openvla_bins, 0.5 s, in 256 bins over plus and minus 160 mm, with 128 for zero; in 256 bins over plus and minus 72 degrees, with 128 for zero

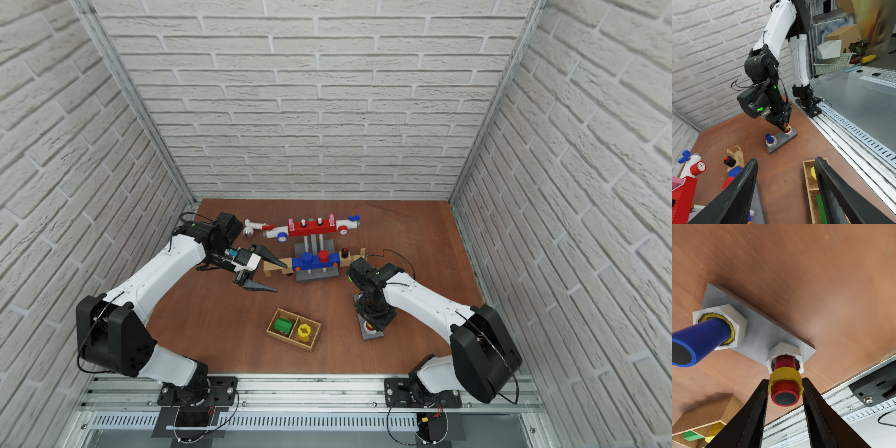R 108 286 825, 0 65 76, 69 55 -47, 33. L -146 131 691, 93 36 1, -33 87 -37, 56. Camera 889, 0 -64 -77

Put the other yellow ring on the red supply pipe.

130 137 135 127 128 128 0 128 128 128 128 128 128 165
